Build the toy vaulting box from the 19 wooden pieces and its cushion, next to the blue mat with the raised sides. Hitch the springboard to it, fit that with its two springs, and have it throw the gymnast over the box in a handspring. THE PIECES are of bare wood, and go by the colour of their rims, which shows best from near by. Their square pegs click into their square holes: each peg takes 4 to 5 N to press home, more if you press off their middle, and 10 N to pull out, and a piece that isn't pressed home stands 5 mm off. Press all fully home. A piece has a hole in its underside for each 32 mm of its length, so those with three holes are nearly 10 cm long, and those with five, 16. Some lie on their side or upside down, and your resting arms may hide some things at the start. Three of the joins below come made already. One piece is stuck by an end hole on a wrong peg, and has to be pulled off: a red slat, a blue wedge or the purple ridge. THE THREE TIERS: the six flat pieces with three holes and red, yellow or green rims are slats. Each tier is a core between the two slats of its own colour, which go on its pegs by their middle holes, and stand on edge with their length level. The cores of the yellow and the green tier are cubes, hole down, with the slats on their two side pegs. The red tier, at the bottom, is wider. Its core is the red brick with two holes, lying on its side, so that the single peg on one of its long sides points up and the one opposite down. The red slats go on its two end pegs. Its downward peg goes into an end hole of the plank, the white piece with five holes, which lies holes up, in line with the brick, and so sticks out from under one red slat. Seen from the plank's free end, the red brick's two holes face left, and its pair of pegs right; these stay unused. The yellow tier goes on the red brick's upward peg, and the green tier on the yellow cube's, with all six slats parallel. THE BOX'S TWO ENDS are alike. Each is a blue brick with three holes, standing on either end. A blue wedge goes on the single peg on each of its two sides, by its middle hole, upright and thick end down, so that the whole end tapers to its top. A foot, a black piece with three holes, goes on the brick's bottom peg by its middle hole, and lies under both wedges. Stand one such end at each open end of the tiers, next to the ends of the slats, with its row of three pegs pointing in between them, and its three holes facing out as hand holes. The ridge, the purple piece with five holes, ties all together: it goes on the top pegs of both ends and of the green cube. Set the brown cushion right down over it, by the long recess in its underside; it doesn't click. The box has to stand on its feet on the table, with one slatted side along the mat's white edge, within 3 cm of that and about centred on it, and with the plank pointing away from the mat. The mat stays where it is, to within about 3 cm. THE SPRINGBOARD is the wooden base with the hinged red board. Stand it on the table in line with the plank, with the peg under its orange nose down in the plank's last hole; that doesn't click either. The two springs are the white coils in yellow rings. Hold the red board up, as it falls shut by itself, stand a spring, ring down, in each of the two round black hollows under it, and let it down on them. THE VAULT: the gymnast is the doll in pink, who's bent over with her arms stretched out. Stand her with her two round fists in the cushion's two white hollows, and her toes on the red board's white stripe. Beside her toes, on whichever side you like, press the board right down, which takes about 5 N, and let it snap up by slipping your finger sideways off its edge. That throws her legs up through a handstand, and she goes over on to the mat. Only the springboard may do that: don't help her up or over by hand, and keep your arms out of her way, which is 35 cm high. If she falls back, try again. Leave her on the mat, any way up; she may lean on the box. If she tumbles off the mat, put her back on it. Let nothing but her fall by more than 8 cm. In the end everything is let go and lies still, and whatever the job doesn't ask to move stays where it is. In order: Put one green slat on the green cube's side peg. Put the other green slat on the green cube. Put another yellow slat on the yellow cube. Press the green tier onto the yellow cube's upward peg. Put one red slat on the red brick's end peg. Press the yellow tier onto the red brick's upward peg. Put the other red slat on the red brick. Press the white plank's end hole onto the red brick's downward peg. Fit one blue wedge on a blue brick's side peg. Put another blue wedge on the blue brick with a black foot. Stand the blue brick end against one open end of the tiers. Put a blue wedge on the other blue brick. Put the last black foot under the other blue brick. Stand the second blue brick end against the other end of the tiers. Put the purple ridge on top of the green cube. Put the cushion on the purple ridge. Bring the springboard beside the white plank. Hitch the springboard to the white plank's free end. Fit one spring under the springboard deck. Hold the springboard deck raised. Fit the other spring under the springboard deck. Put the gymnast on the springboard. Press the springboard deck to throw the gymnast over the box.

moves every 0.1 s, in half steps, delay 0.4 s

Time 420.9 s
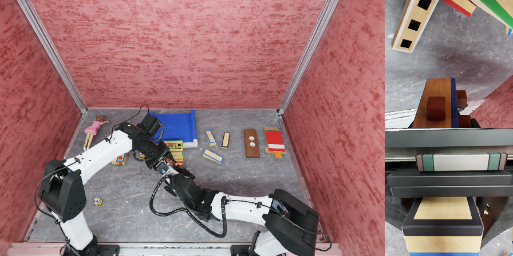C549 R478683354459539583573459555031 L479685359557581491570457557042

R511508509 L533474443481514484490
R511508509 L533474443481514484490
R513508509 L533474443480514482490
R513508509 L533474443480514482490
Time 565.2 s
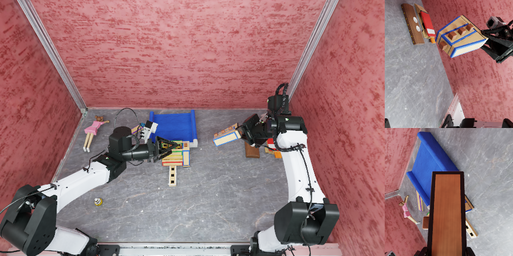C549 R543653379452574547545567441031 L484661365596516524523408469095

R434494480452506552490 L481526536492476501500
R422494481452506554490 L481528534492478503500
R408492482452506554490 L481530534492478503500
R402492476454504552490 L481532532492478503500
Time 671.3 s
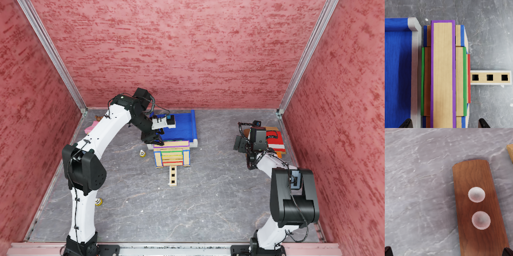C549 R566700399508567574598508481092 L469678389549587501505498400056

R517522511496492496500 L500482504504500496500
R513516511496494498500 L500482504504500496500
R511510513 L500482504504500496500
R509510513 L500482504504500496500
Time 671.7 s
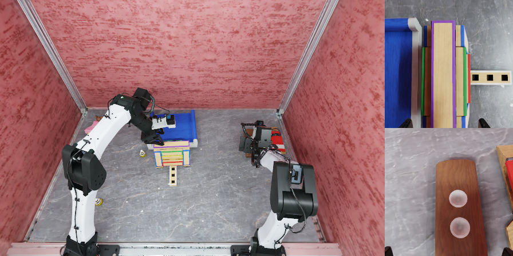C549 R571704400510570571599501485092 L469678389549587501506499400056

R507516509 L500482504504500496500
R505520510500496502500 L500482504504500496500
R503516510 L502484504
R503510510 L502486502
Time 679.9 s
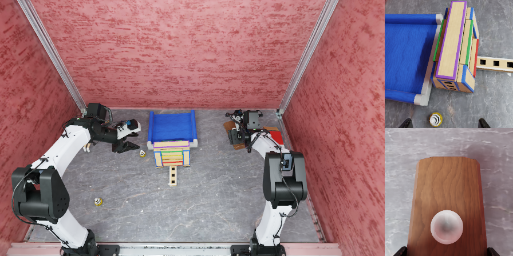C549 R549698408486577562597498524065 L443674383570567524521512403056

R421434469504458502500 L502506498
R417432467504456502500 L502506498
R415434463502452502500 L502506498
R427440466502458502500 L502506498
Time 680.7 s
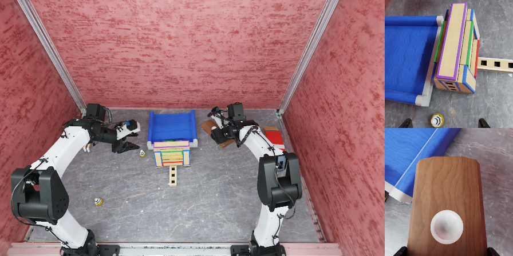C549 R525687404466578552581496558065 L444674384571566524521513403056

R420480459492450503500
R435486463492458503500 L500504498
R428480460492454505500
R422478455493450507500
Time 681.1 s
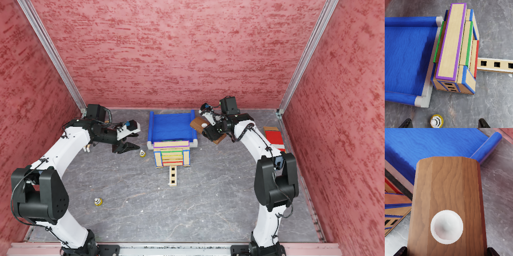C549 R515681401457577547570495572065 L444674384571566524521513403056

R436480461493458507500
R430480456493454507500
R426482452493450507500
R415478449493444511500
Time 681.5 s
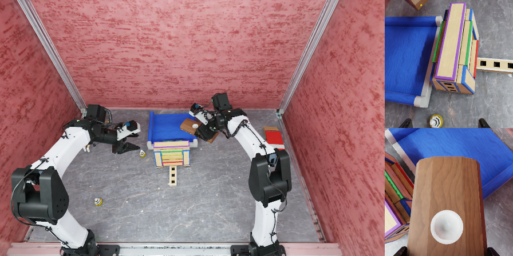C549 R506679400449578537555496583065 L444675383571566524521513403056

R409478440493438513500
R414490431491440513500
R424498430491444513500
R440504433489452513500
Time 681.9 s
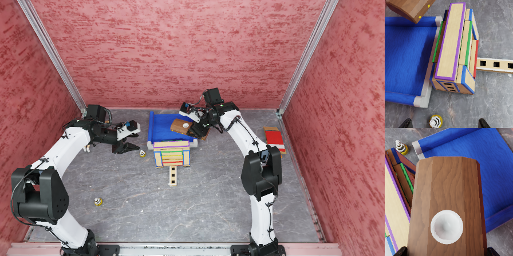C549 R495676399442576527537495593065 L444675383571566524521513403056

R459512443489464511500
R472514452491472511500
R480514458491478509500
R482518459491480509500
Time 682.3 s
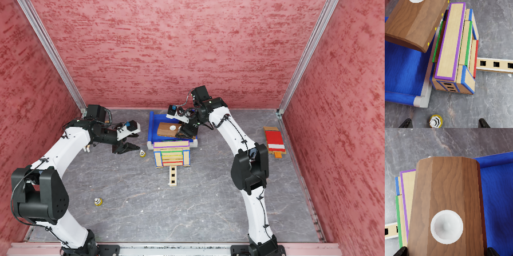C549 R483676395434574512514495599066 L444675383571566524521513403056

R483520461491482509500
R483518465489484509500
R485516467491486509500
R487514469491488509500
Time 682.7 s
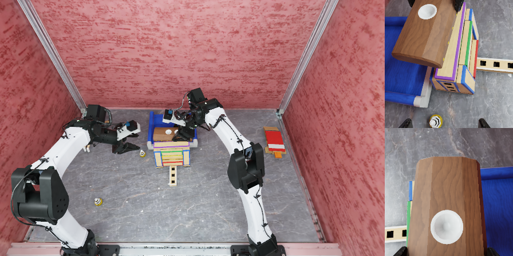C549 R481678393432573507506495600066 L444675383571566524521513403056

R489518469491490507500
R489510469491490507500
R487500471493490509500
R489494471493490509500
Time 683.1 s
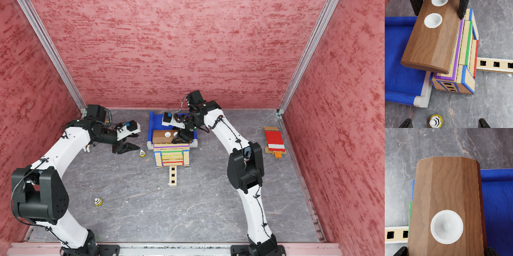C549 R480681392432573505503496600066 L444675383571566524521513403056

R491494471493490509500
R491494469491490507500
R491494469491490507500
R491494469491490507500
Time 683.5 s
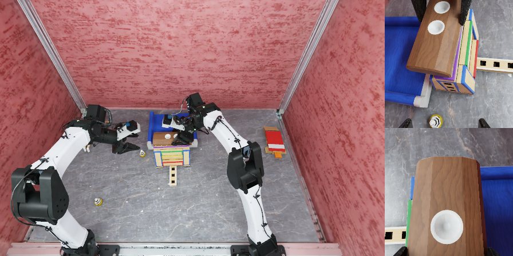C549 R480683392432573505503496600066 L444675383571566524521513403056

R491494469491492507500
R491494469491492507500
R491494469491492507500
R491494469491492507500
R493494468491492507500
R493492470493492507500
R494488474493492507500
R496486476495494506500
R496486478495494506500
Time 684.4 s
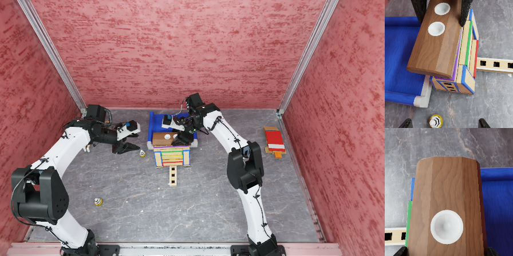C549 R480684391432573503502497600066 L444675383571566524521513403056

R496486478495494506500
R496486478495494506500
R496486478495494506500
R496486478495494506500
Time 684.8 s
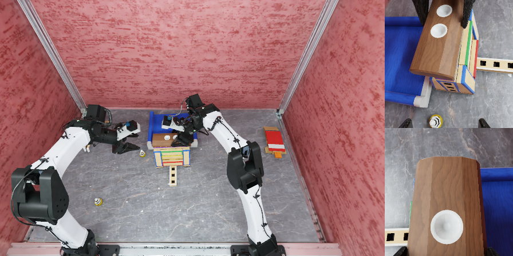C549 R479684391431573503501498600066 L444675383571566524521513403056

R496486478495494506500
R496488480496494504500
R499488484
R501488488
R501488488
R501488490
R501488490
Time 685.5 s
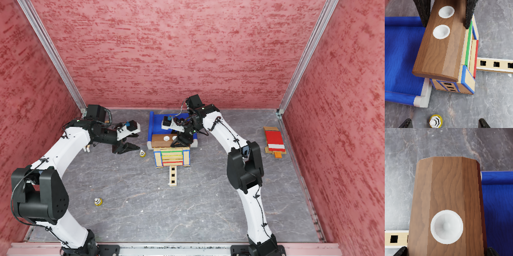C549 R479684389430571500499499600066 L444675383571566524521513403056

R501494488498498502500
R501498488496496502500
R501500488496496504500
R501496492501496506500
R501498494
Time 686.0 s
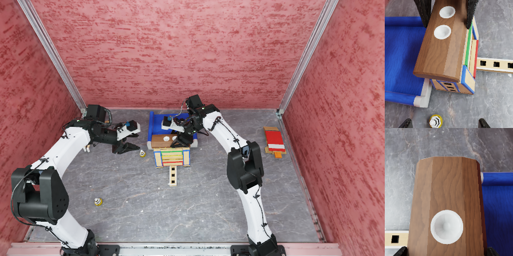C549 R479684389429571499499500600066 L444675383571566524521513403056

R502494498500496504500
R502492498
R502490498
R500490498
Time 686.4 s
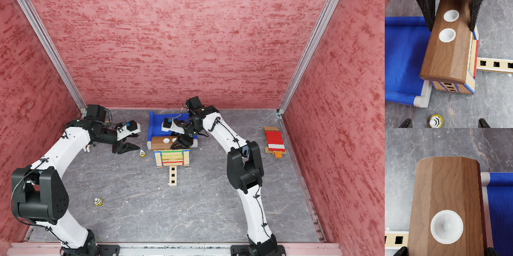C549 R479686388429570497497502600066 L444675383571566524521513403056

R500490498
R500490498
R500490498
R500492498
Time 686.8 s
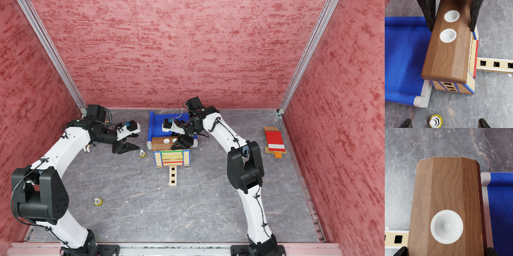C549 R479686388428570496496501600066 L444675383571566524521513403056

R500492498
R500492498
R500492500
R500492500
R500492500
R500494500
R500494500
hold
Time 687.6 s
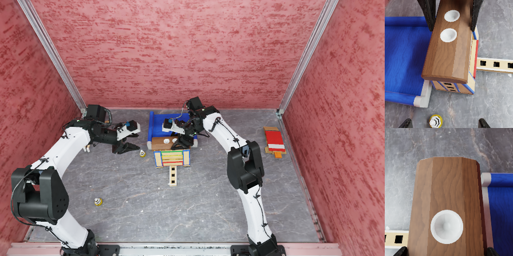C549 R479686387428569496495501600066 L444675383571566524521513403056

hold
hold
hold
hold
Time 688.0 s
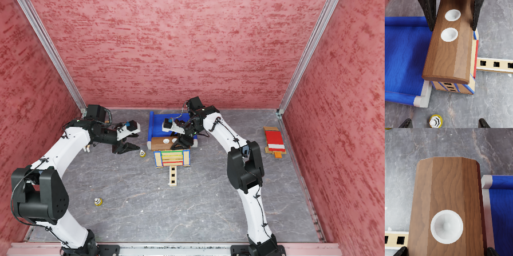C549 R479685387427569495495502600066 L444675383571566524521513403056

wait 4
R502502502
R502502504
R502502504500502500500
R502504504
R502504504
R502504502
R502504502
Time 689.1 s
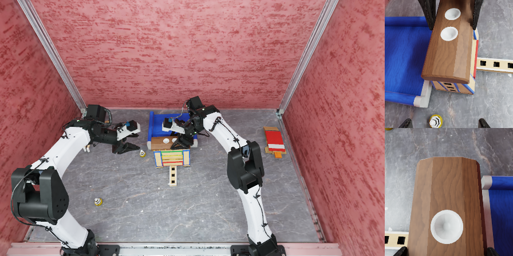C549 R479685387427568495495502600066 L444675383571566524521513403056

R502504502
R502504502
R502504502
R502504502
R502504502
R502504502
R502504502
R502504502
R502504502
R502504502
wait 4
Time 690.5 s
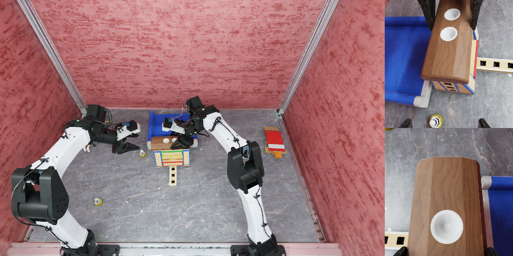C549 R479685387427568495495501600066 L444675383571566524521513403056

R502506500
R502508500
R500510500
R500510500
R500512500498502500500
R500516498
R500518498
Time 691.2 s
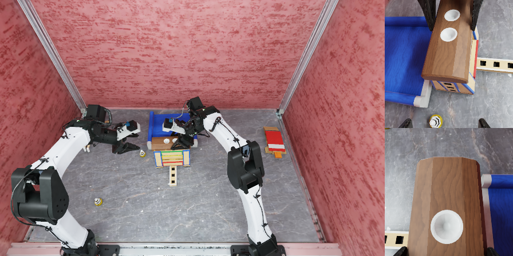C549 R479686387427568496495501600066 L444675383571566524521513403056

R500514498
R500508498
R500508498
R500508498
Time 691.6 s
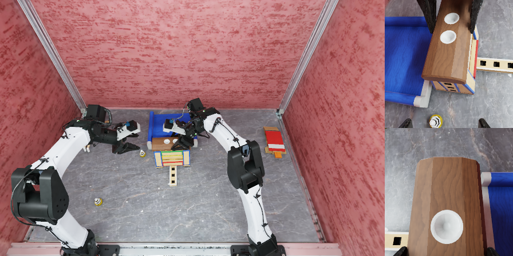C549 R479688388427568496496503600066 L444675383571566524521513403056

R500508498
R500508498
R500508498
R500508498
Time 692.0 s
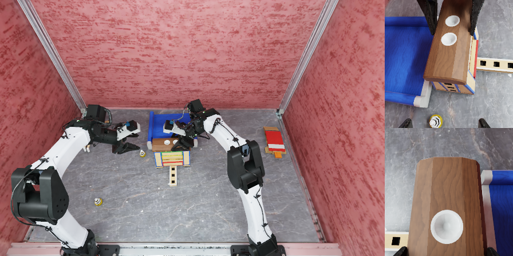C549 R479689388427568496496502600066 L444675383571566524521513403056

R500508498
R500508498
R500508498
R500508498
R500508498
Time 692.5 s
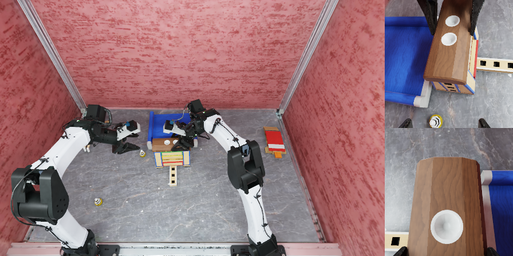C549 R479689388427568496496502600066 L444675383571566524521513403056

R500508498
R500504498
R502500500
hold
hold
R502500498498500496527
R502500498498500496527
R500500500498500496517
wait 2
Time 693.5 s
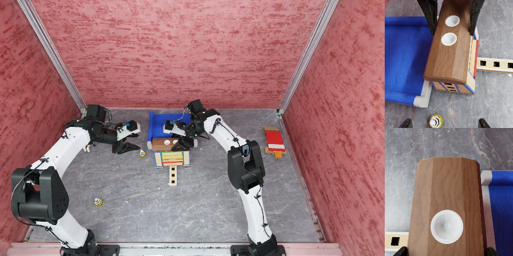C549 R479689388426568496496502600075 L444675383571566524521513403056

hold
R506492503
R512488503
R522480502
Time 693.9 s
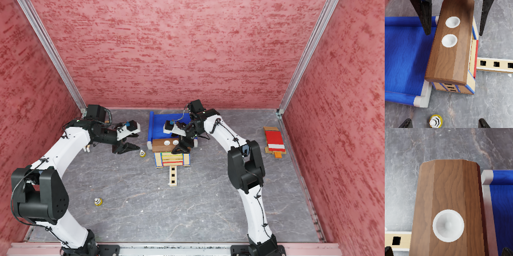C549 R479689387427568496496502600091 L444675383571566524521513403056

R530476503
R545460506
R553452506
R567458504496506494500
